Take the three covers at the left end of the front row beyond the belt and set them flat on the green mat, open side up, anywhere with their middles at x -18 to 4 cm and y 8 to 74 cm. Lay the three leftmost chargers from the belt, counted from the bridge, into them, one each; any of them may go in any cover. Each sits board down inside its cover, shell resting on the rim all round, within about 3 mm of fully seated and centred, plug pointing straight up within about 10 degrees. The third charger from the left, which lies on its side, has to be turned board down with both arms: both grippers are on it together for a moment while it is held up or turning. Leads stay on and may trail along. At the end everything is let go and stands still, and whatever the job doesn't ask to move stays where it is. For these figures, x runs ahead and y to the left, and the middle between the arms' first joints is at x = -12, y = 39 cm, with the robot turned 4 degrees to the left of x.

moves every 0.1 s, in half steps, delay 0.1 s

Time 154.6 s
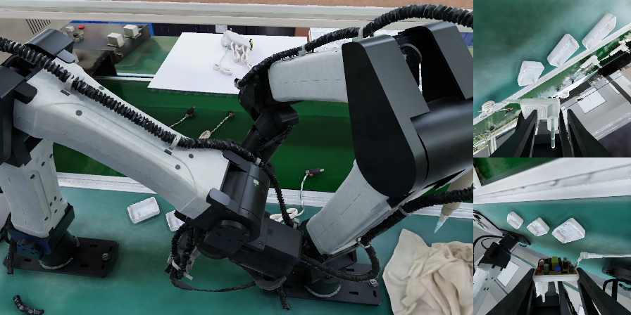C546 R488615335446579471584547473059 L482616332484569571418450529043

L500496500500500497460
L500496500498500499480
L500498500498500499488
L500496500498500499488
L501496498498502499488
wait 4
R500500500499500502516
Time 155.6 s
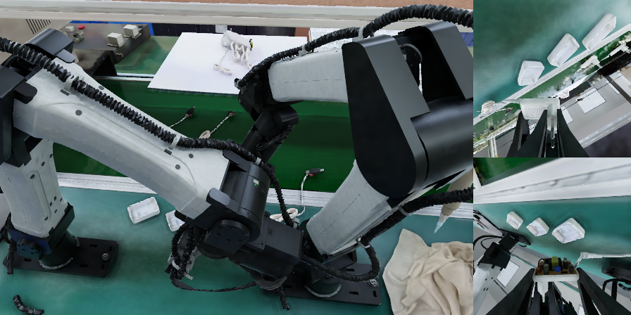C546 R488615335446579471584547473059 L482616332484569571418450529013

R500500500499500502516
R500500500500500500515
hold
R503502503
R503502503
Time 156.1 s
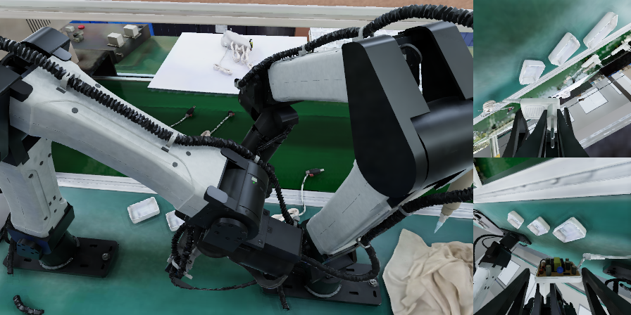C546 R488615335445579471583548472074 L483615332485569570418451531013

R519482505499498494500 L496502502
R535464508499498492500 L497504500502498501490
R564484510519498482500 L496506499502496501490
R589520508540498476500 L497508497500496500490
R600534501551496466500 L497506500492484491490
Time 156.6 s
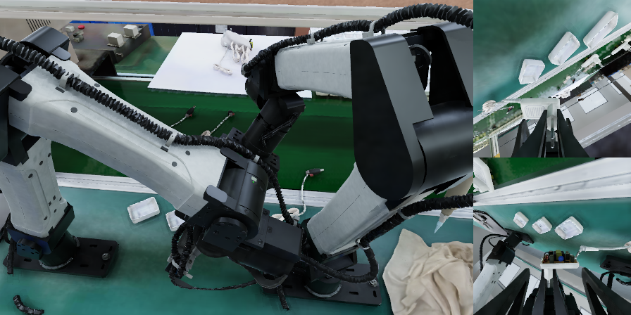C546 R492610338446580476583548473074 L483615332485569571418451531013

R600540501548496459500 L496504502484474482490
R592532513547496455500 L497506500477464471490
R593528516545498454500 L500504500474458466490
R594524517545498454500 L491514498472456467490
R593520519543500453500 L484526495471454472490
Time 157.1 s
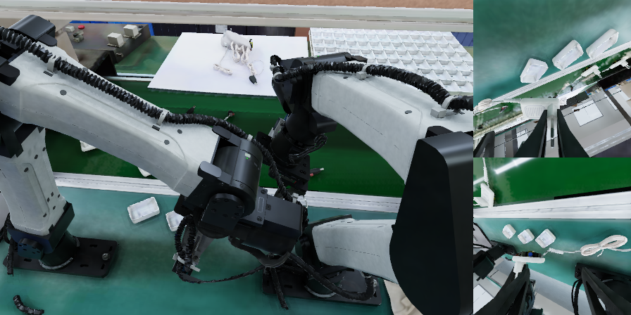C546 R505610337459591504590541486074 L482615332484578561410464523013

R594518520542500452500 L485528493470454473490
R594514520542500449500 L489528491470452473490
R601506531547502448500 L496524489469452472490
R607498540550504448500 L500522487468452469490
R612494542546508447500 L502520488468452469490
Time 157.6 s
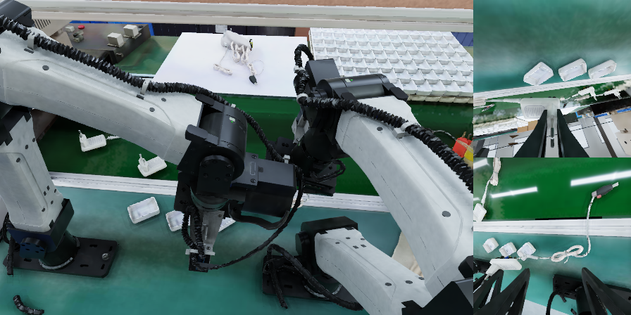C546 R519609339479592532597524494074 L482617331485589543402482503013

R613490545541510446500 L503520487468452469490
R598490544533510452500 L507518488468452469490
R587490539527508457500 L509518486467452471490
R557502525514502470500 L513516484466452469490
R534514515502498478500 L515516484466452469490
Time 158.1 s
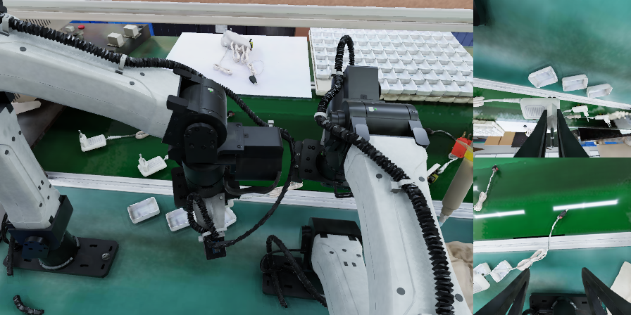C546 R533607342500586551599507489074 L482617330493597525402498479013

R523514513498496483500 L507514482465452474490
R521512515500498484500 L500514482464450478490
R524510515501502486500 L510506482465454474490
R524510515501502486500 L527500483468458469490
R524510515501502486500 L529516483476470475490
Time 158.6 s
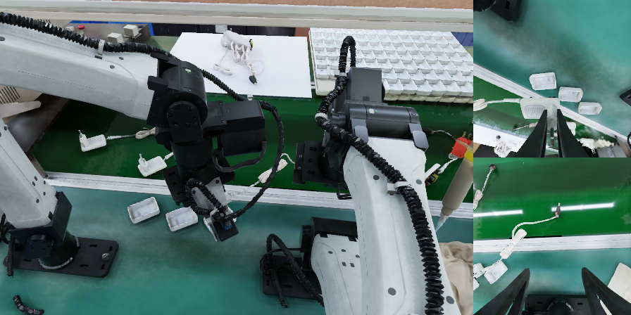C546 R534607342501586551599505491074 L482617329502600507411505454013

R524510515500502487500 L525538485482478488490
R523510513500502487500 L515546491488486496490
R521510515500502487500 L510544500496488499490
R521510515500502487500 L510536503496490499490
R521510515500504487500 L510532503496492499490
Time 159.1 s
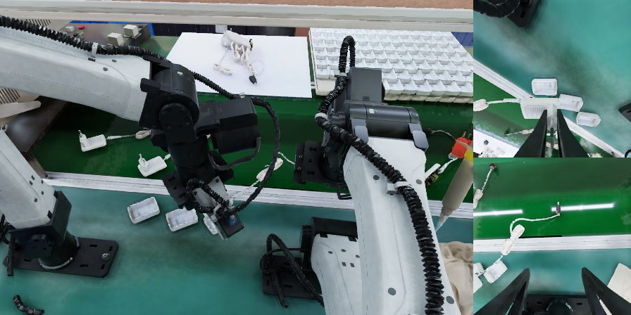C546 R534607342501586551600504492074 L483619328508600502415508447013

R524510515500504487500 L509528502496492499490
R524510515500504487500 L508528499496492502490
R524510515500504487500 L508526499496492502490
R521510515500504487500 L507526501496492502490
R521510515500504487500 L508526499496492502490
R524510515500504487500 L508526499496492502490
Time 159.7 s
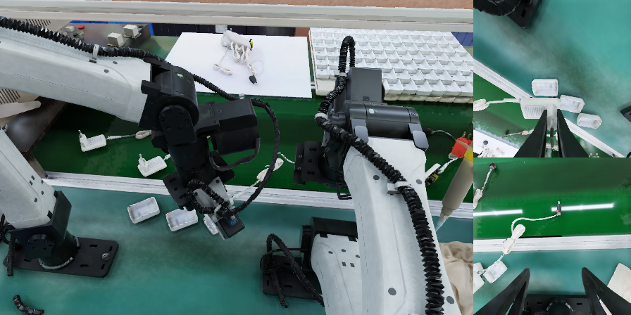C546 R534607342501586551600504492074 L484620328508600503416509447013

R524510515500504487500 L508526499496492502490
R524510515502504488500 L508526499496492502490
R521510515502504488500 L508526499496492502490
R521510515502504488500 L506522499497494500490
R521510515502504488500 L504514498
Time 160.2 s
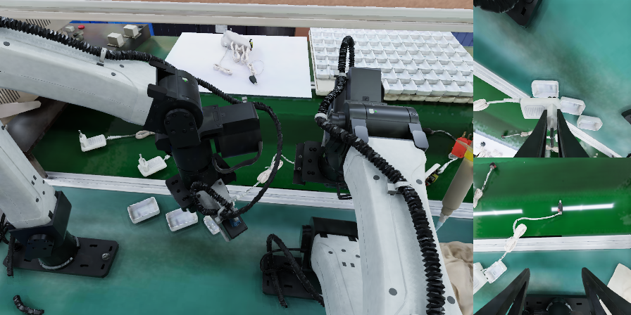C546 R534607342501586551600504492074 L484622328507600502416508446013

R523510513502504488500 L503504500
R523510513502504488500
R521506515502504488500
R520502516503504490500
R520502516503504490500
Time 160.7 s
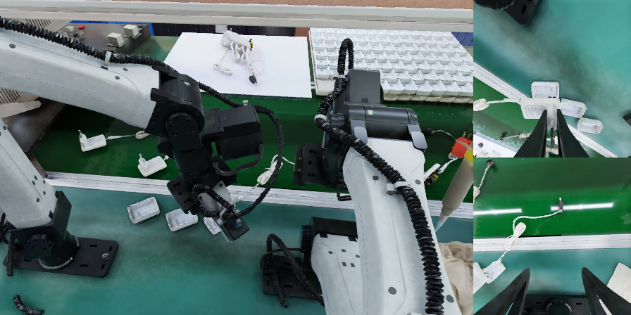C546 R534608341501586550600503492074 L484623328508600502417508445013

R519502518503502490500
R519502518503502490500
R519502518503502490500
R519502518503504490500
R519502518503504490500
R516502515505502491500
R514502511503502493500
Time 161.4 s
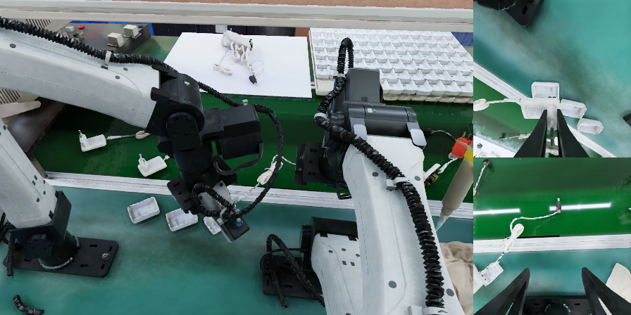C546 R535609342503587550600502491074 L485623328508600502417508444013

R511502512503502493500
R511500512505502494500
R511500512505502494500
R511500512504502495500
R511500512504502495500
R511498512504502495500
R510498510504502495500
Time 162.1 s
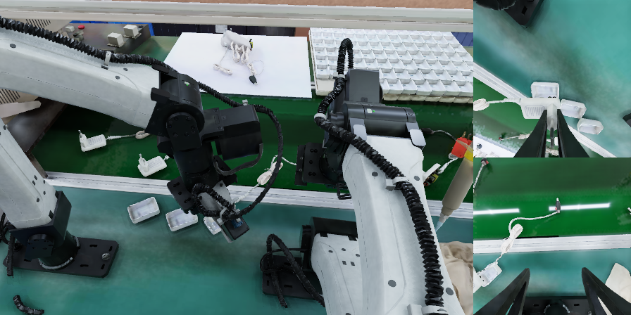C546 R535609342504587550600501491074 L485623328508600502417508444013

R508498512504500495500
R508498512504500495500
R508498512504500495500
R508498512504500495500 L503508500
R508498512504502495500 L507514501
R508500509504502495500 L504518501
R508500509 L504520501
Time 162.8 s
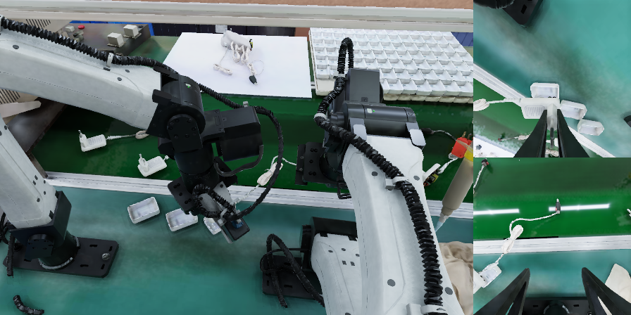C546 R536609342504586550600500491074 L485624328508600501417507444013

R508500509 L503514500
R508500509 L504510501
R508500506 L504506501
R508502506 L504504501
R508502506
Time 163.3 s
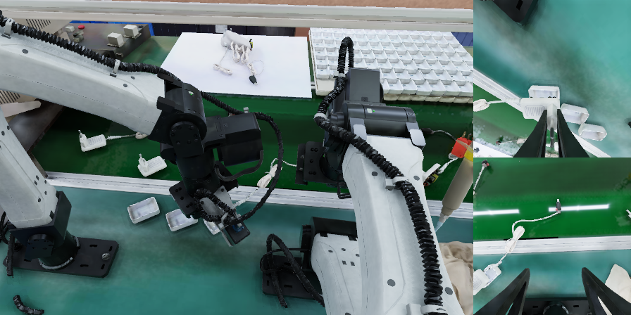C546 R536609343504586551600500491074 L485626328508600502417507444013

R508502506
R508502506
R508502506
R508502506
R506500505
R505500504
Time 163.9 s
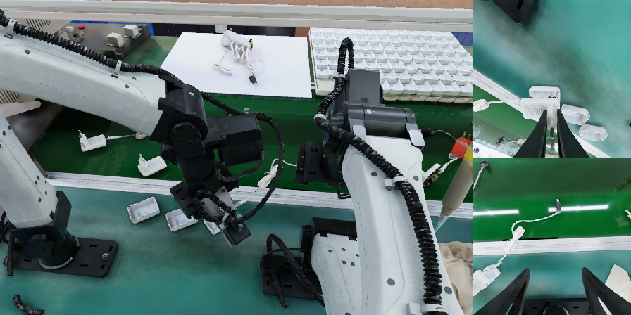C546 R536609343505586551600500491074 L485627328508600502417508444013

R503500503
hold
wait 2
L500506500501500498490
L500512500
L500514500
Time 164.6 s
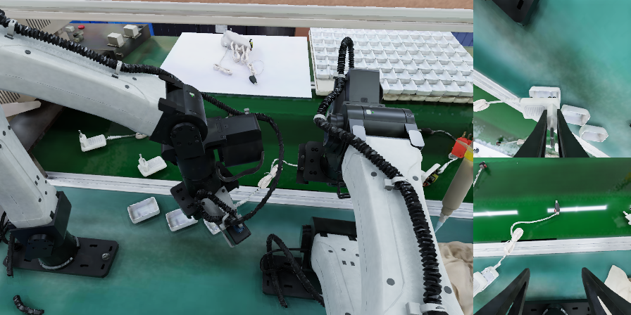C546 R537609343506586551600499490074 L485627328508600502417508444013

L500510500
L502508501
L502508501
L502508501
L502510501
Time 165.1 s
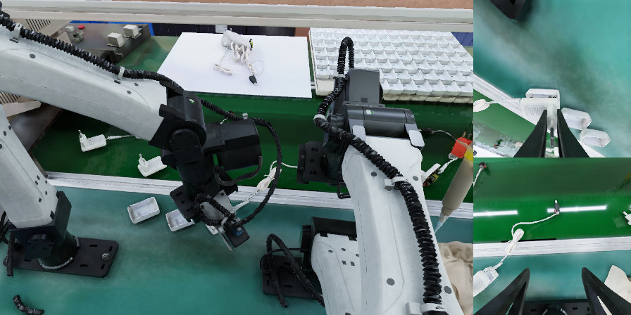C546 R537609343506586551599499490074 L485629328508600502417508444013

L502510501
L500510500
L500508500
L500508500
L500506500
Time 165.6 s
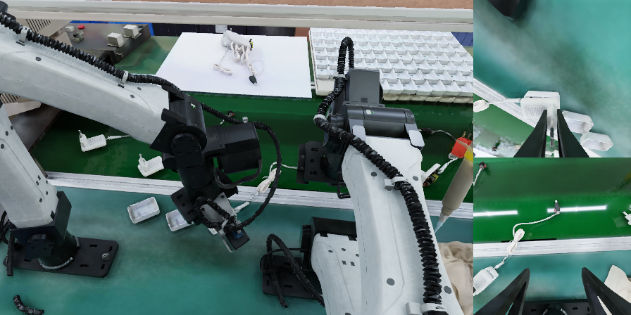C546 R537609343506586551599499490074 L485631328509600502417508444013

L500506500
L499506502
L499504502
L499504502
L500504500
L500504500
L499504502
L500504500
L500504500
L499504502
L499504502
L500504500
L499504502500500500524
L499504502500498500524
L499504502500500500519
L498504499
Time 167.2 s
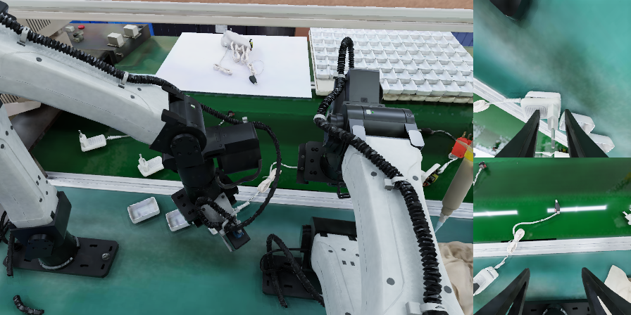C546 R537609343506586551599499490074 L485631328509600502418509444036

L497504497
L496504499
L488462498500498503500
L484420497500494503500
L482392509501474498506
L479374519505456491506
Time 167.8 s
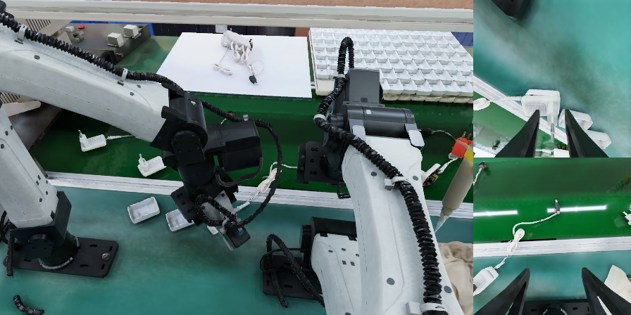C546 R537609343506586551599499490074 L485628328509600502419508443037

L447412527507428495500
L419456533506408502500
L412482539507396503500
L413492543509390502500
L422488545511386496500
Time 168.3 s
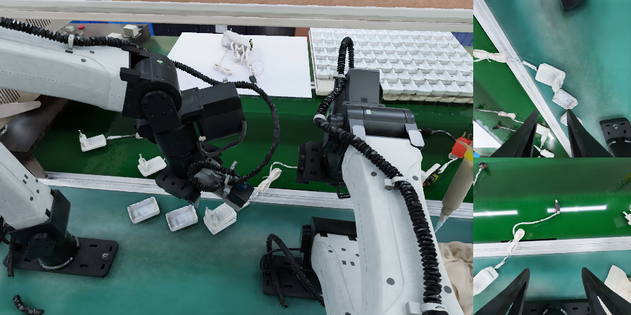C546 R537609343506586551599499490074 L480617334512599507453513413041

L431484547515384491500
L430484549516384490500
L431486550516384490500
L430490549517384488500
L429490546517386488500
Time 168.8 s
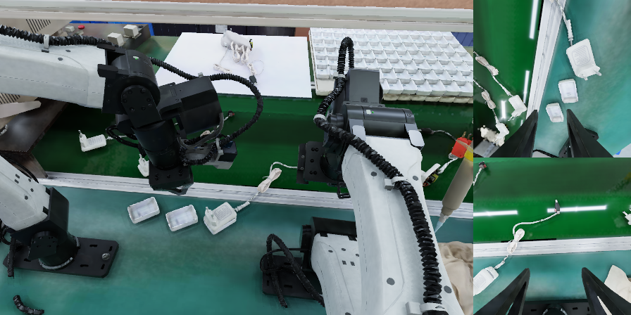C546 R537609343506586551599499490074 L470616343508598519521517404041

L428490544519386490500
L428488544520386488500
L426490543522386489500
L424490539522386489500
L423496538522386492500
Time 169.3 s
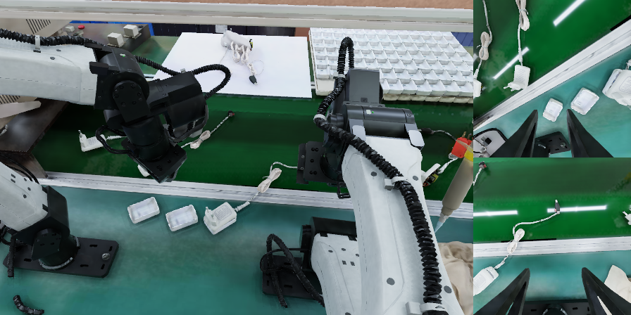C546 R537609343506586551599499490074 L460617352500596528579517441041

L423500535521388496500
L421500534521388496500
L422498532521388499500
L430494539521392496500
L439488543522394495500
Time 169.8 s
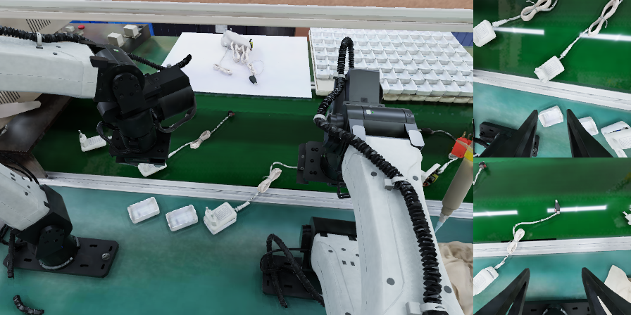C546 R537609343506586551599499490074 L449618360487594530599512507041

L457490553522412492500
L477492564523428490500
L495494557518458494500
L508496550514482496500
L510492542511494499500
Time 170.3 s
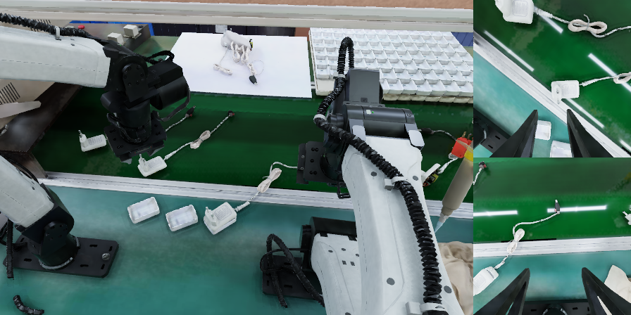C546 R537609343506586551599499490074 L442621367478594525585506553041

L508490538511498499500
L500494526507500503500
L493502515503502505500
L491498511503500505500
L492496509506498505500
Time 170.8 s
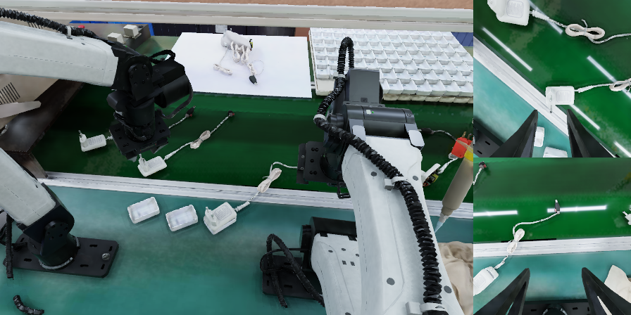C546 R537609343506586551599499490074 L442623371478594526583504556041

L492494507506500505500
L493494505505500504500
L493494505503500505500
L492494504503500505500
L492494504503500505500
L492494504503500505500
L492494504503500505500
L492494504503500505500
L492494504503500505500
L492494504503500505500
L492494504503500505500
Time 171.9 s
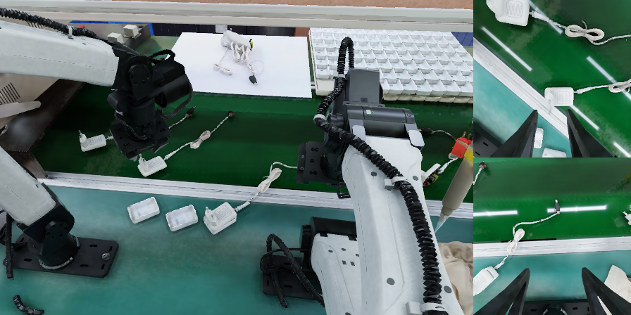C546 R537609343506586551599499490074 L442623371478594526583504556041

L493494502
L496496502
L497496500
L498496499
hold
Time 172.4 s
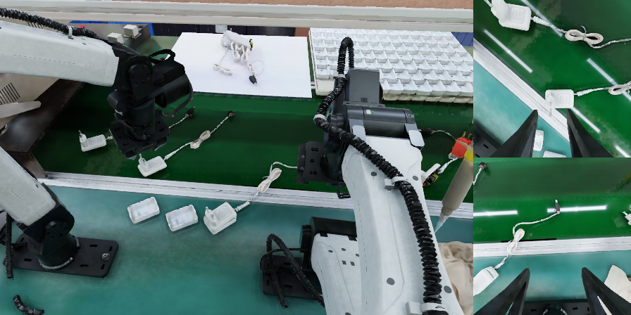C546 R537609343506586551599499490074 L441623372476593527582505557041

hold
hold
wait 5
L499516502
L497534503503498497500
L496548502
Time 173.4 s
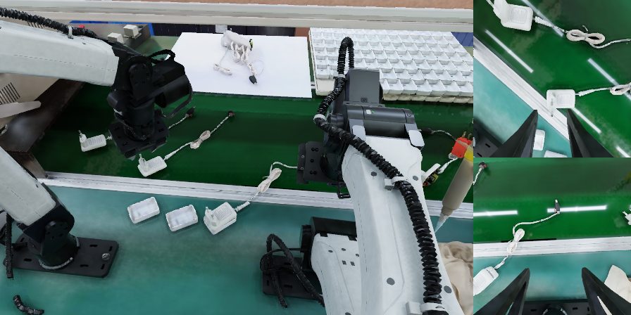C546 R537609343506586551599499490074 L441623372475593527582505557041

L494556501
L499548504
L502540507503498497500
L504528508
L502522507
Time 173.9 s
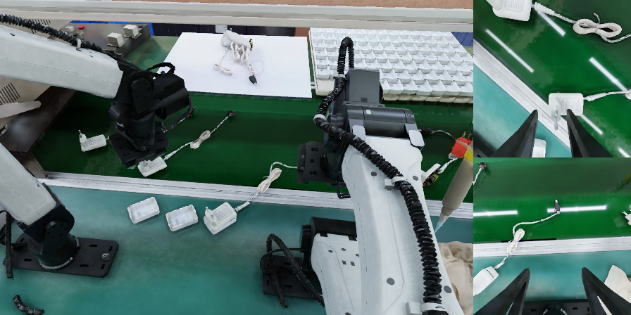C546 R537609343506586551599499490074 L440629371475593526582506557041

L501518506
L499518504
L499518502
L499518502
L497518500
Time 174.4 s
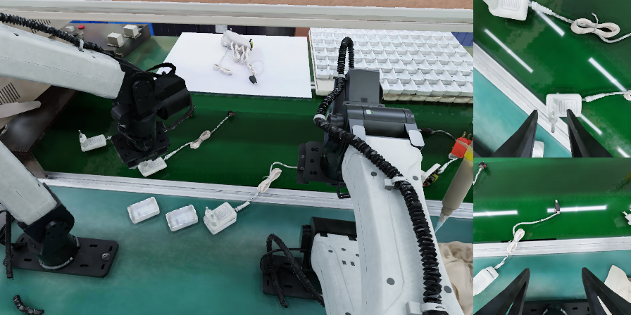C546 R537609343506586551599499490074 L440630371475593527582506557041

L497518500
L497518500
L499516502
L499516502
L499514502
L497512503
L499512502
L499510502
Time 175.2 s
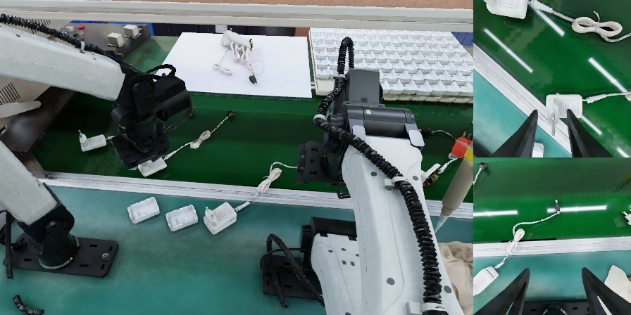C546 R537609343506586551599499490074 L440630371475593527582505557041

L499510502
L499510502
L499510502
L499510502
L499510502
L499508502
L500506500
hold
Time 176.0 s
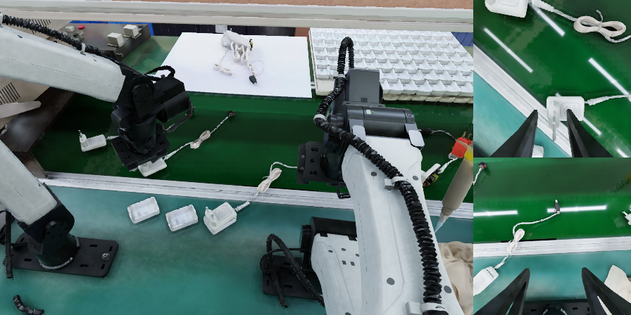C546 R537609343506586551599499490074 L440631371475593527582505558041

hold
hold
L500502500500500500460
L500500500500500500460
L500500500500500500481
